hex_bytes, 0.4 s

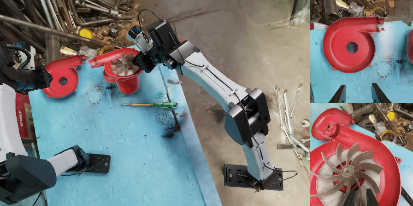R -101 735 345, -72 67 18, 51 34 79, 17. L -409 691 261, 0 93 37, 98 -8 18, 35. Camera 881, -4 97 24, 100 4 0

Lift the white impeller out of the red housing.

7FB805802800800800CF88018047FC80B7FD7E99C4
